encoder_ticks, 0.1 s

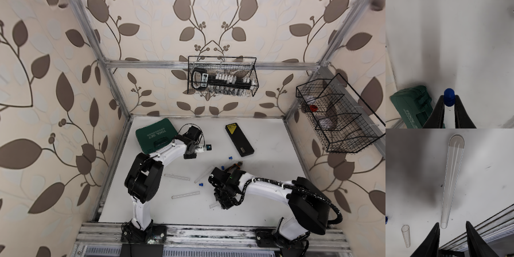R joints 54 96 55 -46 -11 114, 138 -51 42, -12 17 -98, -85 -52 2, 36. L joints -30 111 80 -37 -7 57, 404 101 89, 42 -8 -91, -91 -9 -41, 14. Camera -98 69 918, 63 3 -78, 2 -100 -1
2666,3141,2675,1526,1917,3341,36,1707,3308,2964,1628,1966,2698,14

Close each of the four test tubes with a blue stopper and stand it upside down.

2661,3147,2675,1542,1920,3352,36,1707,3308,2964,1628,1966,2698,0
